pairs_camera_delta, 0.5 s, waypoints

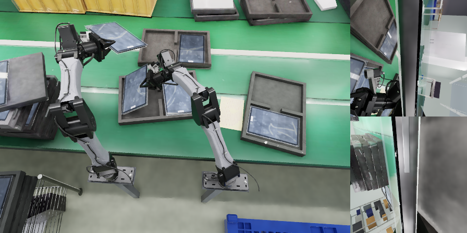R -166 -155 1047, -84 29 45, 53 38 76, 9. L -271 -317 887, 66 -43 61, 21 -68 -70, 9. Camera 963, 1 -47 -88

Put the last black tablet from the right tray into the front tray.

R: position x=+7 y=+38 z=+49 rotation rx=-3.3 ry=-4.5 rz=-0.8 grip=-9 | L: position x=+0 y=+0 z=+0 grip=-9
